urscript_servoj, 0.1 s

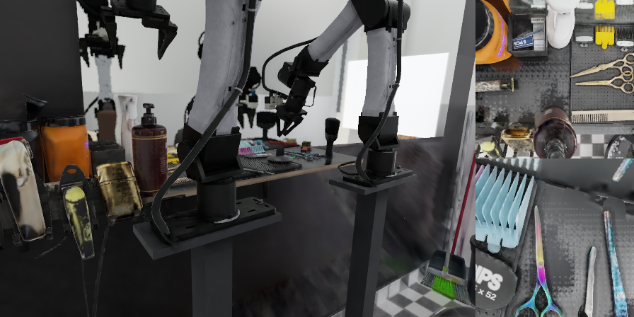R joints -4 93 59 -33 -5 -15, 364 -242 84, 40 6 -91, 19 -98 2, 30. L joints 9 75 92 -79 6 9, 281 258 301, 48 -2 -88, -3 -100 0, 91. Camera -388 451 220, 81 -55 -22, -56 -83 1
servoj([-0.0758, 1.6177, 1.0224, -0.5735, -0.0816, -0.2551]) # right
rq_move(171) # right
servoj([0.1493, 1.3113, 1.6091, -1.3832, 0.0961, 0.1616]) # left
rq_move(1) # left

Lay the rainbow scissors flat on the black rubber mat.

servoj([-0.0640, 1.6142, 1.0159, -0.5686, -0.1195, -0.2727]) # right
rq_move(0) # left
